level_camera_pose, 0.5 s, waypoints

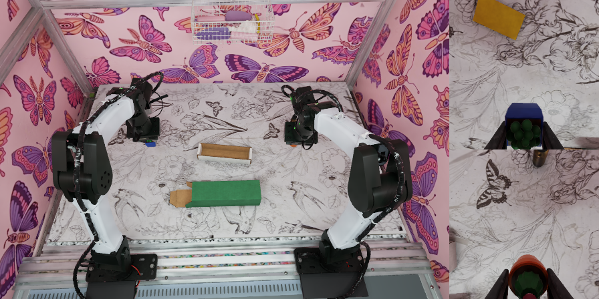R 240 771 537, 2 95 32, 100 1 -8, 35. L -258 773 543, 0 99 15, 100 -1 10, 33. Camera 877, 0 84 54, 100 0 0
R560693384502595532600501492035 L435693386500599515600499510033

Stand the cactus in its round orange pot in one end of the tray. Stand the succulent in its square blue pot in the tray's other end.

R552691379504593537599500489025 L452691386500598519600499505026
